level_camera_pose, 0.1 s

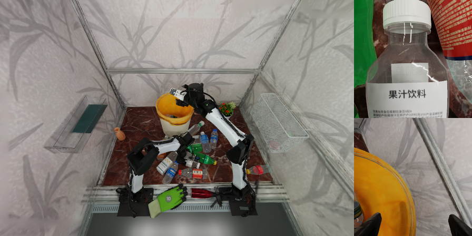R 24 509 623, -47 31 83, 40 -76 51, 83. L 71 864 320, 30 94 -16, -40 -2 -92, 55. Camera 888, 1 77 64, 100 -1 0
R506627406453531583540424551083 L518716330530594484460498408055

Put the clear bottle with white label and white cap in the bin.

R513631403455538581546433558083 L518716331530594486460499408047
